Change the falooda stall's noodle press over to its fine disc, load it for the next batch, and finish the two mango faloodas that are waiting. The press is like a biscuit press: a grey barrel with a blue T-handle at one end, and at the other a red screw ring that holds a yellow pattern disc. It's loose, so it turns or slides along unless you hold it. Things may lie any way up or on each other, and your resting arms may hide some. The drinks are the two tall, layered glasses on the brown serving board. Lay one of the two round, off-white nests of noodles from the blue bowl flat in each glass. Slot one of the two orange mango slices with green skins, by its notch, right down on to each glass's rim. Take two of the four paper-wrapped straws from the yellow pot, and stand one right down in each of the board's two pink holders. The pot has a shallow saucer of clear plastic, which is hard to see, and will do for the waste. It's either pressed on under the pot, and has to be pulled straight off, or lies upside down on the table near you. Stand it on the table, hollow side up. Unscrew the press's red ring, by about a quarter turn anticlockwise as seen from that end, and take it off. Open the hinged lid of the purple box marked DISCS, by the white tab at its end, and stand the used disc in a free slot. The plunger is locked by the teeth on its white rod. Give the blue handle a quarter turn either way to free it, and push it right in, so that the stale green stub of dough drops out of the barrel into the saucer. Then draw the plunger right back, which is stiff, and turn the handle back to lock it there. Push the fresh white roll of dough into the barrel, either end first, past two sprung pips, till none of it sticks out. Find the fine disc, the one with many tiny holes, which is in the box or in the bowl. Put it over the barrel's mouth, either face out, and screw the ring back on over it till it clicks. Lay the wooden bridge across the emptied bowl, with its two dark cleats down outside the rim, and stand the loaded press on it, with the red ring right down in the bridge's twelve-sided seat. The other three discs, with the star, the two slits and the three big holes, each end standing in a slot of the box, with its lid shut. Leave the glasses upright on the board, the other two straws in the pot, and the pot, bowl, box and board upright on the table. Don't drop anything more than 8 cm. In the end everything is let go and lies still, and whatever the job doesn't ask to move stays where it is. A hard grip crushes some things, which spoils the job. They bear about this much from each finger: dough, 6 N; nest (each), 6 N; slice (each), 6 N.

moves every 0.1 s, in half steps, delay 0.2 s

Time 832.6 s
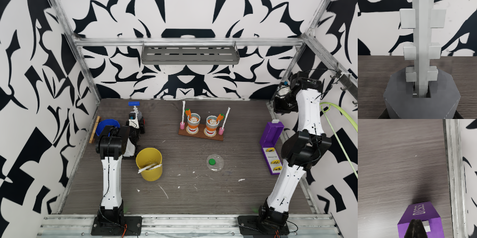C551 R626673401504594534599500488000 L445712424502508600600499498048

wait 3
R500512517503500499500 L498506499
R497524533505498498500 L498510499
R498536536 L498510499498500499524
R500542537 L498508499498500499524
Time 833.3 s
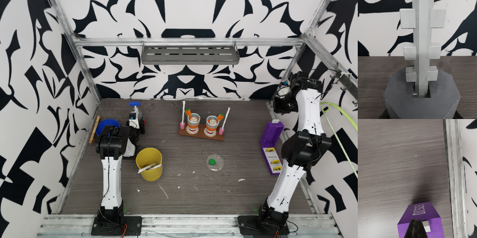C551 R626673402504594534599500488000 L445712424502508600600500498048

R501542529 L500504500500500500522
R501534524 L500506500498500499500
R503530519 L497506480
R507522516505502498500 L498506458494498500500
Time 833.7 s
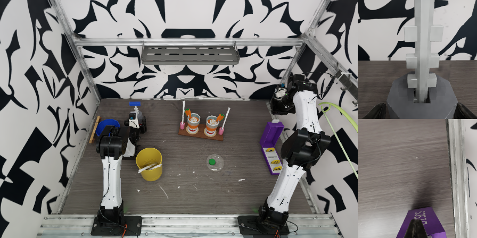C551 R626679404504594534599500489000 L446710424503504600600500497071

R506512511508502497500 L495530427480498503500
R503506508508500497500 L490542407470496505500
R504496495508500497500 L471482413475490509500
R506484485508500497500 L452428422481486514500
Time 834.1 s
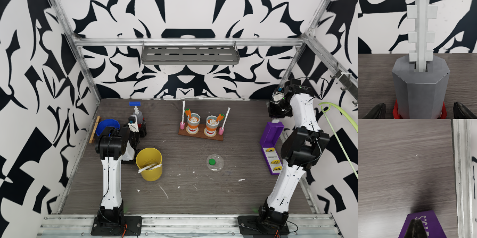C551 R626686404503595531599500489000 L445713416503508600600500497071

R505480472 L441398416484482517500
R503478465 L429406404481478520500
R506476459 L431454382470476520500
R509476456 L436496369460476518500
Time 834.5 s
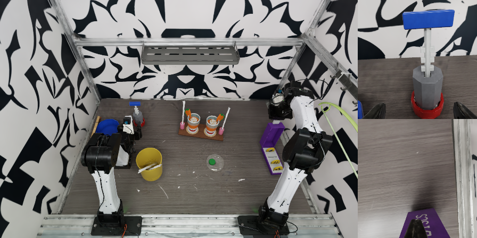C551 R625685401504594533599500489000 L441696404499508600600506501071

R511476442 L442532356456476519500
R512474427 L444550350454476518500
R514480417503498497500 L446570362451476519500
R514484417505496498500 L448580378449476518500
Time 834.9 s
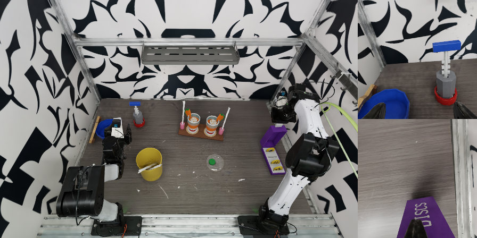C551 R625682392504594533599500489000 L433681384488509599598516510071

R512494421505496498500 L445588413442476520500
R513502425506496496500 L441596437434476519500
R512512432506496496500 L429594482422476518481
R512518434506496496500 L420574517418476517481
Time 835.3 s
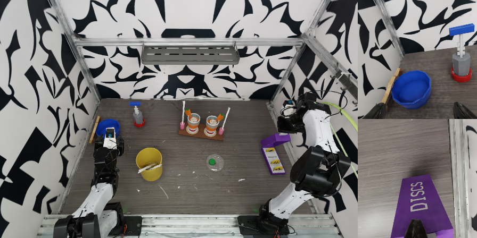C551 R626681377503594533599500488000 L426681369477517596595527518071

R514524439506496496500 L411556550420478515474
R515530441506496496500 L408564562419480513483
R515536448509496495500 L413574549423484510481
R516540450509496495500 L419568541430486508489
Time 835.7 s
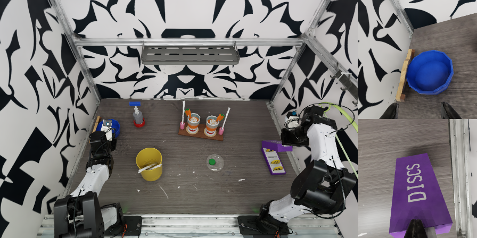C551 R627685363504594533599500488000 L414686378465543583590541517041

R517548457509496493500 L431568522439488506494
R519552464509496493500 L440570510445490504500
R515562467507496494500 L454564497452492500500
R513568468506498496500 L460554492461492500500
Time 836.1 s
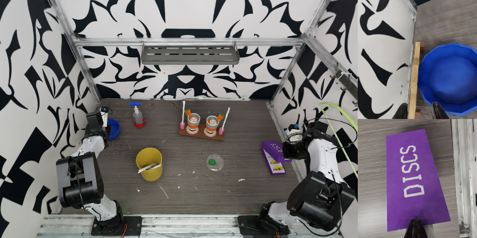C551 R628693352504594533599500488000 L401692392459560568587549510027

R511560478506498496500 L476540480470492499500
R511546489506498496500 L486532471477492499500
R511532500506498496500 L492526467479494498500
R509528499505498498500 L493524469481494499500
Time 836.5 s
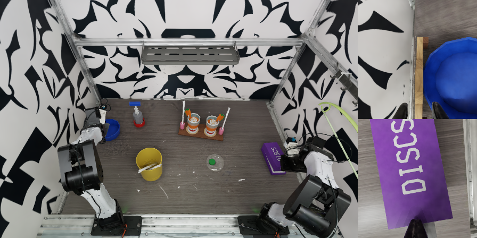C551 R628705344504595531599500487000 L396697395457567561586550505026

R503520497502498501500 L495522470482494497500
R500514496 L493522469484494498500
R498494495499498504500 L493520474484494498500
R495482491 L496518477487496499500
